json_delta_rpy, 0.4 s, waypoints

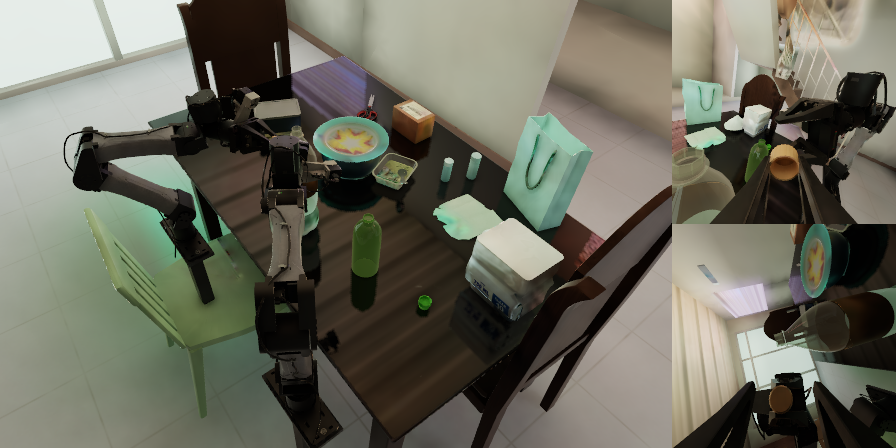R 243 56 364, 58 78 -23, -28 -8 -96, 60. L 222 112 371, 42 -90 11, -89 -37 28, 29. Camera -199 -711 1038, 41 56 -72, 80 -60 0

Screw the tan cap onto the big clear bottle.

{"right": {"position": {"x": 0.0, "y": 0.1, "z": -0.1}, "grip": 0.66}, "left": {"position": {"x": 0.3, "y": 0.9, "z": 1.6}, "rotation": {"roll": 0.0, "pitch": 0.1, "yaw": 0.4}, "grip": 0.16}}
